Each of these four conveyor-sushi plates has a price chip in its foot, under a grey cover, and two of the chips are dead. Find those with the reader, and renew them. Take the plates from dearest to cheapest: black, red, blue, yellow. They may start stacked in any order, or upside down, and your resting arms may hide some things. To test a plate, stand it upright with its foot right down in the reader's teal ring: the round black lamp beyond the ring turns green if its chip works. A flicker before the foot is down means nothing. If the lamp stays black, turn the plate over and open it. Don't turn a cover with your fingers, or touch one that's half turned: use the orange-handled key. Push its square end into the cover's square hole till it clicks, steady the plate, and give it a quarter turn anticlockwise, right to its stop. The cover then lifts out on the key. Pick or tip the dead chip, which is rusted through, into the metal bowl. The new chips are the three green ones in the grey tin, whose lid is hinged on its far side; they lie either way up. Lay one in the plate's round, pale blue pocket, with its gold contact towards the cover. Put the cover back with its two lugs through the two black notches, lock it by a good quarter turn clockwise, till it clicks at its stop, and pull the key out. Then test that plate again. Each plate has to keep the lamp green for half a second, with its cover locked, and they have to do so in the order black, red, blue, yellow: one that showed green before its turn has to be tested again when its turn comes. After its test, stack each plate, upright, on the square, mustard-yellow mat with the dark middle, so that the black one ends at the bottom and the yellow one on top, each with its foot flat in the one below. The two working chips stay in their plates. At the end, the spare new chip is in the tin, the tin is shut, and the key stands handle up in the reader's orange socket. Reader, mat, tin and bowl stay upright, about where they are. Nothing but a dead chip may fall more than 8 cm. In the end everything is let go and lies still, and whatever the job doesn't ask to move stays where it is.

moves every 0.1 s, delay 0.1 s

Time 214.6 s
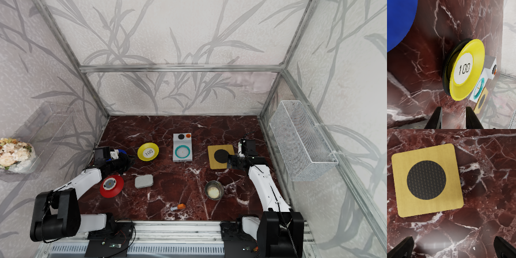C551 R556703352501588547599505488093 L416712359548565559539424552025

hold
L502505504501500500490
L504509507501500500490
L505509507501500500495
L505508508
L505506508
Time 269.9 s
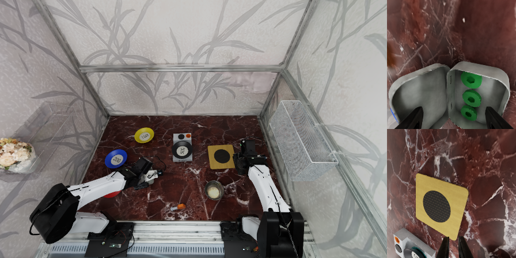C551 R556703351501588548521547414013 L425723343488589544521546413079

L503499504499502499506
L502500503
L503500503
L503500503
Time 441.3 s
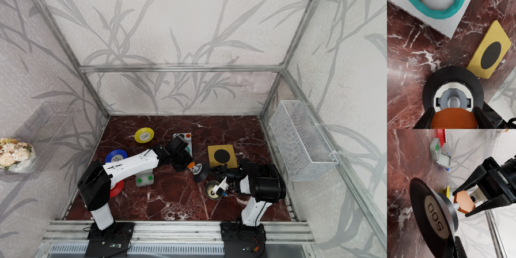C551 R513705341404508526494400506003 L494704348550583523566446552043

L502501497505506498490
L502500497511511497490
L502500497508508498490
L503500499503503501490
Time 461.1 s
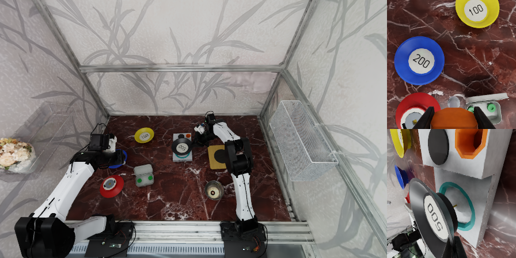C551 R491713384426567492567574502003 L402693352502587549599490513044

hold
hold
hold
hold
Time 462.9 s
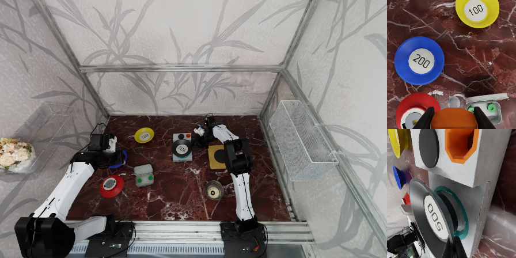C551 R491718384425566493566575505003 L402693352502587549599490513044

R502514497499501497497
R501511497498501498514
R500509496497501499506
R499508495497501499508
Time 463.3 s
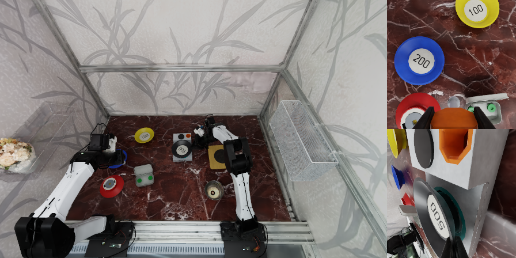C551 R491719384425565493565576505011 L402693352502587549599490513044

R499508495496501500500
R499508495496501499500
R500509496497501499500
R500509496497501498500
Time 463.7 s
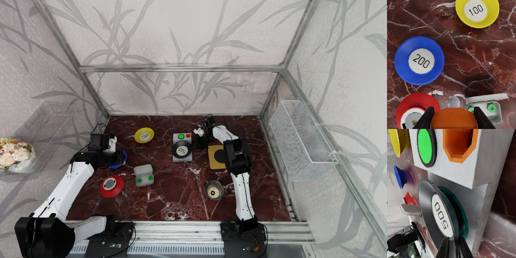C551 R490719384424564492564576505013 L402693352502587549599490513044

R500508496497501498500
R500509496497501498500
R500508496497501498500
R501507497
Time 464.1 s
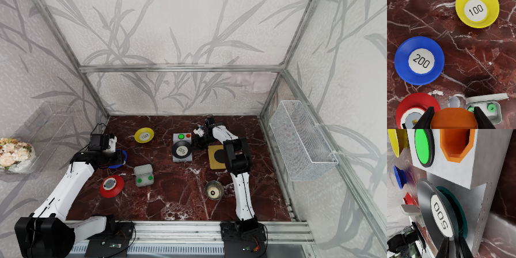C551 R490720383424565492565576503013 L402693352502587549599490513044

R501506498
R501504498
R501503499
R501502500
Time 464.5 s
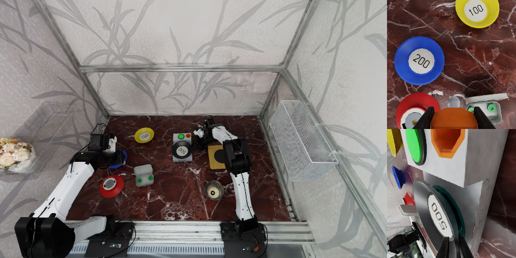C551 R490721382424565491565576502013 L402693352502587549599490513044

hold
R502500501
R502500501
R502500501
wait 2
R502500501501500500494
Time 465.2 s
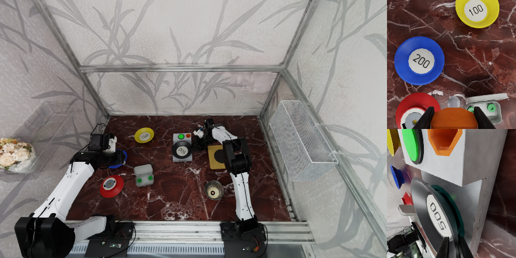C551 R490721382425565491565576502013 L402693352502587549599490513044

R502501501501500500494
R502501501501500500490
R501500501501500501495
hold
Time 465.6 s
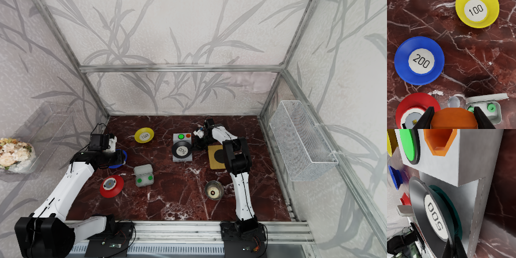C551 R490722382425566491566575502004 L402693352502587549599490513044

hold
hold
hold
hold
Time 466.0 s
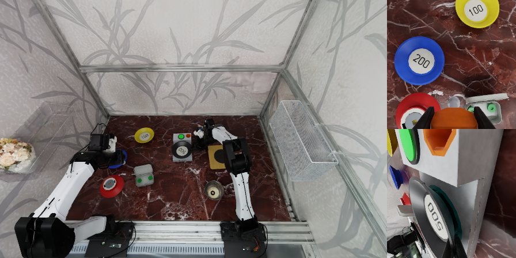C551 R490722382425565491566576502004 L402693352502587549599490513044

R497494500
R494489500
R494484500
R493479500
R494472500
R495465500
R497457500
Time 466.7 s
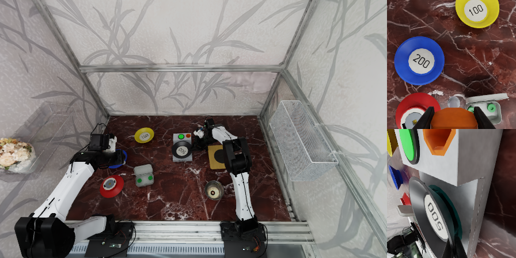C551 R491720382426566490566575501004 L402693352502587549599490513044

R499451501
R498455501
R498461501503500502497
R498469500503500502497
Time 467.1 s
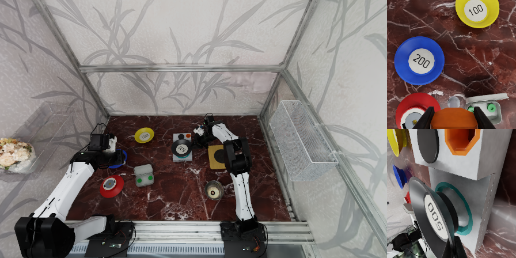C551 R490715383426566490567575500004 L402693352502587549599490513044

R498474500
R498474501503500502497
R498474502503500502497
R498475502504500502497
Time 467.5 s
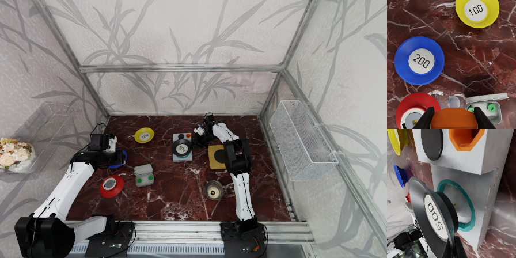C551 R491712382426566490567575500004 L402693352502587549599490513044

R498481502503500502497
R498491500
hold
R499505499
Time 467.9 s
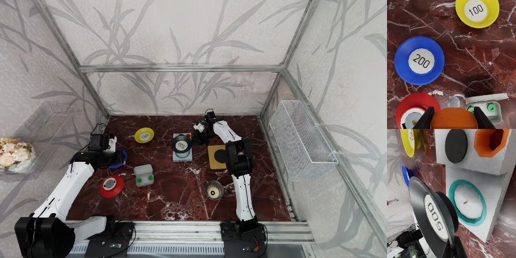C551 R490708383425566492566575503004 L402693352502587549599490513044

R499504499
R499504499
R499504499
R499504500
R499504500
R499504500
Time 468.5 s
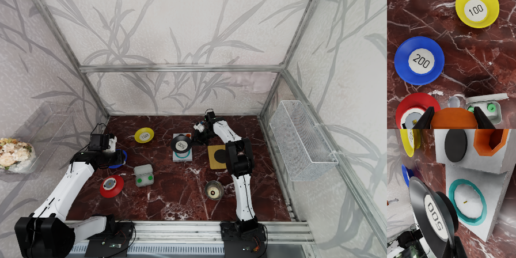C551 R490708383425566492566575502004 L402693352502587549599490513044

R499504500
R499504500
R499505500
R500504500
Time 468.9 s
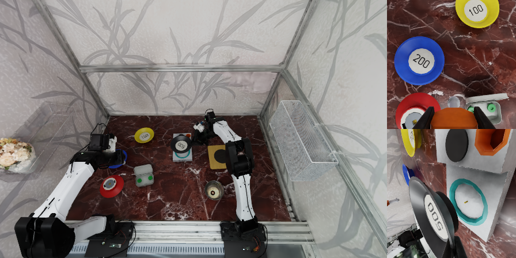C551 R490708383425565491565576502004 L402693352502587549599490513044

R500503500
hold
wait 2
R513502497500506499497
R527505494500511499497
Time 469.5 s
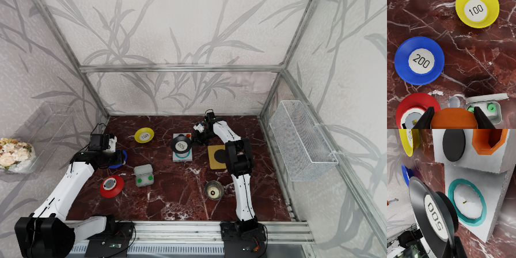C551 R491711381425565491566575499004 L402693352502587549599490513044

R540505490500517498497
R547494496504521498497
R541485506509520499497
R540486508510519498497
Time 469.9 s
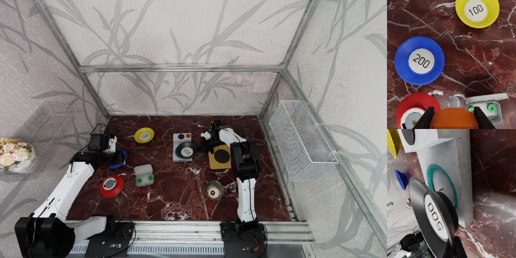C551 R502714375425566499565574484004 L402693352502587549599490513044

R541492505509519497497
R542498501506519496497
R546499500505520496497
R548498502506521496497
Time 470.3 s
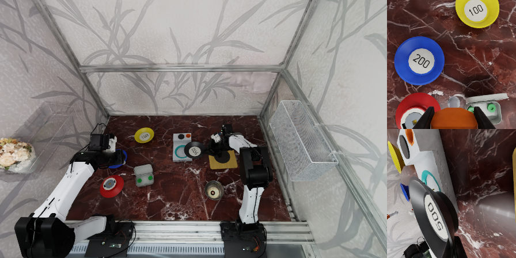C551 R515715373426566514561574473004 L402693352502587549599490513044

R545497501506520496497
R546498501506520496497
R547498500506521496497
R544499500506519496497
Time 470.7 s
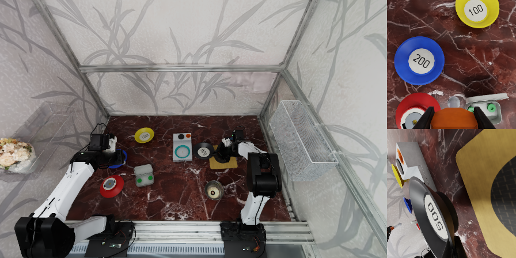C551 R527717370431566528555574461003 L402693352502587549599490513044

R543499500506519496497
R539498502506518496497
R536498501506517496497
R532497501505515495497
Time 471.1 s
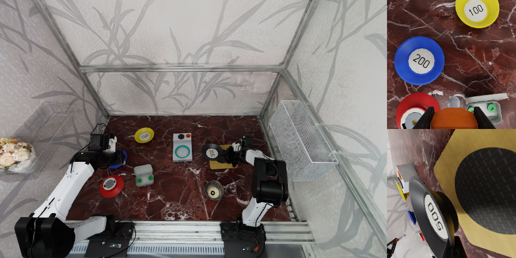C551 R536718368435566538549574454003 L402693352502587549599490513044

R523496503505510495497
R520495504505509495497
R520497503505508495497
R521498501504509495497
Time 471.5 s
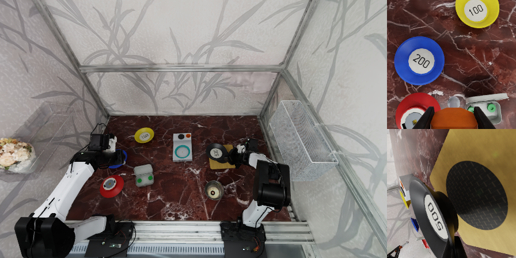C551 R541718368439566543545574451003 L402693352502587549599490513044

R521497501504509495497
R520497501504508495497
R519496501505508495497
R519497501504508495497
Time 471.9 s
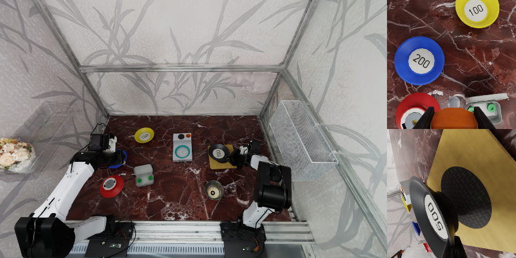C551 R544719367441566546543574449003 L402693352502587549599490513044

R517497501504507495497
R514496502504505495497
R512496503504504495497
R511496502504504495497
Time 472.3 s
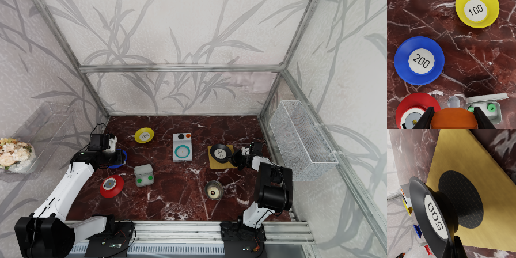C551 R545719367442566547542574448003 L402693352502587549599490513044

R511496502504504495497
R511496502504504495497
R509496503504503495497
R506498503503502497497
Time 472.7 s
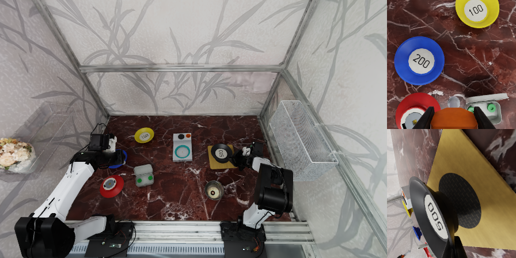C551 R547718367445566551543574449003 L402693352502587549599490513044

R503500501
hold
hold
hold
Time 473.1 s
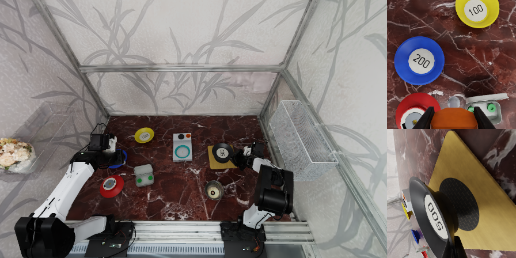C551 R548718367446567552543574449003 L402693352502587549599490513044

hold
R501501500 L511501507500503500490
R503503500 L522502515501505500490
R504504501 L532503523501507501490
R504505500 L535501529503508501490
R503506500 L534496534505507501490
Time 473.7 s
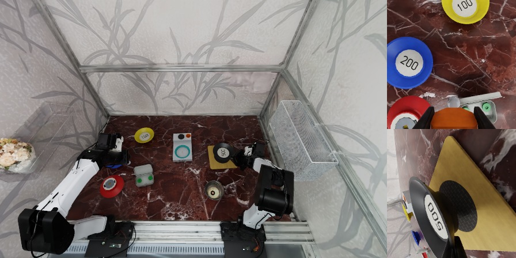C551 R550718368448566553543575449003 L411697355506588546599491504044

R501506500 L534493535506506500490
R499506500 L535493536506506500490
R497506500 L535495535505507500490
R497506500 L524495527505504500490
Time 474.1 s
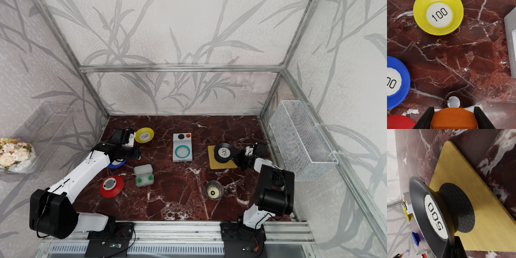C551 R551718368448567553543574449003 L422697364511587548599491494044

R497506500 L524495526504504500490
R498504500 L527495527504505501490
R498502501 L536496533505507501490
R498501501 L527497526504505500490
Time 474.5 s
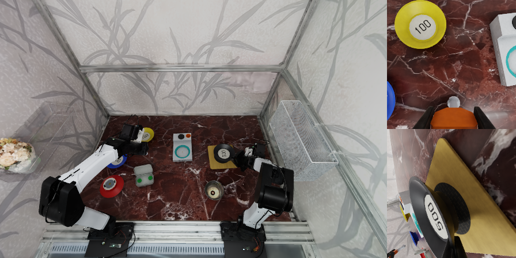C551 R551720367447567552543574449003 L431697371514586549599492487044

R498502500 L526498525504505500490
R498503500 L528497527504506501490
R498504499 L536497532504508501490
R498504498 L529498525504507501490
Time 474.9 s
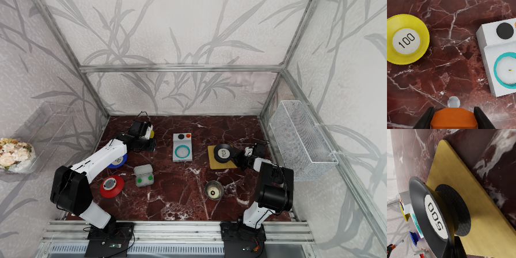C551 R551721368447567553544574449003 L441698377517585549598492481044

R497504498 L528499523503507501490
R497505498 L529499525503508501490
R497506497 L536499531504509501490
R497506497 L528502521502508501490
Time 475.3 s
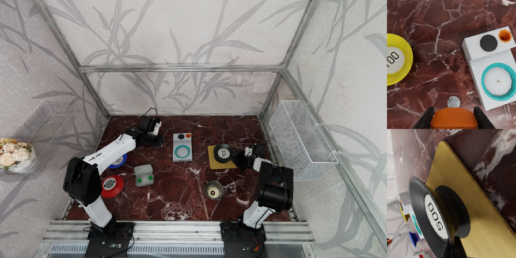C551 R551721368447567553544574450003 L451699386520584550596493473044

R497505497 L528503520502508501490
R497505498 L531501522502508500490
R497506498 L538501528503510500490
R497506497 L530504519501508501490
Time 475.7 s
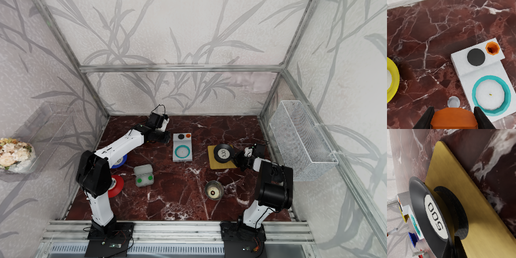C551 R551722368448567553544574450003 L460699393524582552594494466044

R497506497 L529507516500509501490
R496506497 L530506518499509501490
R497506497 L536505524500510501490
R496505497 L539508522500511501490
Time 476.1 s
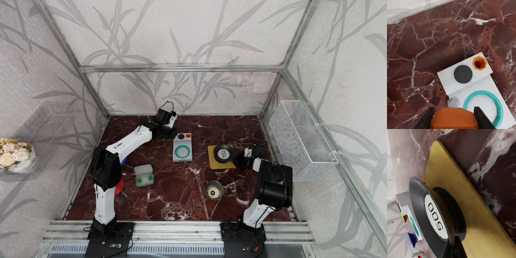C551 R551724368448567553544574450003 L469699400527581552591495460044

R496503497 L538511516499512502490
R497503497 L531512506498509502490
R497503497 L525511499498506502490
R496501497498499501514 L514510494497504502490
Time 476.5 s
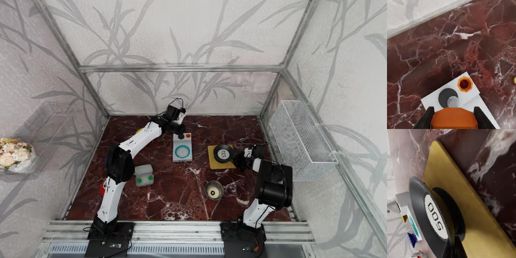C551 R551724368447566553544575450003 L479701404531581550588496452044

R496499498498500501512 L508507497498502501490
R497500498498500501509 L503506500
R499500498 L502506501
R502497495 L502506501
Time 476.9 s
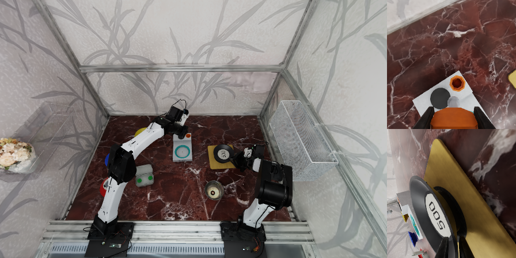C551 R550723368446566553543575451014 L481701403532581549587496450044

R505494492 L502506501
R507491490 L502506501
R509487488 L501504500
R510484488
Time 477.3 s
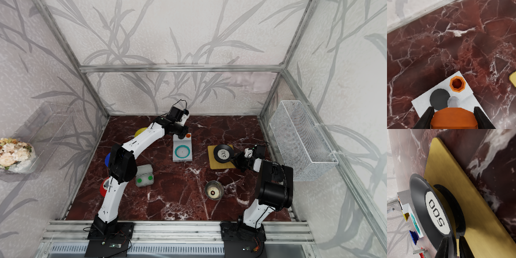C551 R552722367446566553543575450014 L481702403531582548587496451044

R509482487
R510478486
R511472486
R508473486497499491500
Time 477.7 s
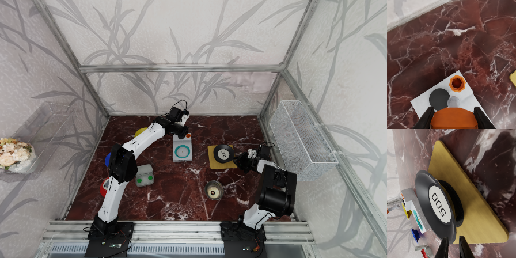C551 R555717364446566553542575450014 L481702403531582548587496450044

R503478484495498483500
R500485482493498477500
R500489481492498473500
R504491480492500471500
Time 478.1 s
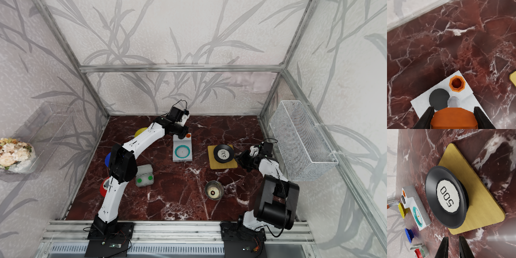C551 R554710361455573551555568451014 L481702403531582548587496450044

R508491480493502470500
R510493484495503476500
R511493486496503477500
R512493487496504478500
